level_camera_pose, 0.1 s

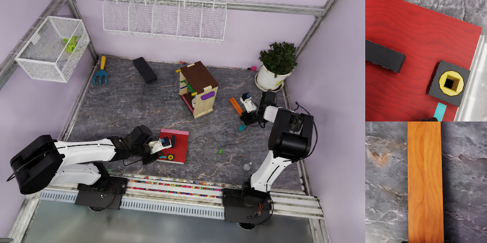R 342 874 536, -19 86 47, 93 0 38, 26. L -80 854 321, 61 78 15, 24 0 -97, 0. Camera 888, 2 87 50, 100 -2 0
R586718384481586547593500538026 L480713330561578515524500403000

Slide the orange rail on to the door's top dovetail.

R584714380479587544591501541000
